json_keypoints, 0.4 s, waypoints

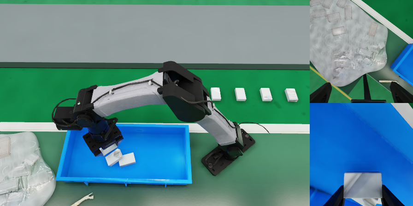R 242 17 43, -9 0 -100, -1 -100 0, 54. L 275 354 295, 44 0 -90, 1 -100 0, 92. Camera -88 72 800, 42 -32 -85, -60 -80 0
{"right": {"points": [252.8, 17.3, 162.5, 242.6, 54.0, 42.9, 241.7, -20.0, 43.2]}, "left": {"points": [221.9, 354.0, 402.3, 275.3, 298.4, 294.6, 274.3, 410.3, 294.5]}}

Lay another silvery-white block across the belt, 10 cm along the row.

{"right": {"points": [257.7, -18.0, 245.5, 252.3, 25.8, 129.5, 267.7, -35.4, 123.0]}, "left": {"points": [221.8, 354.0, 402.4, 275.2, 298.3, 294.8, 274.2, 410.3, 294.6]}}
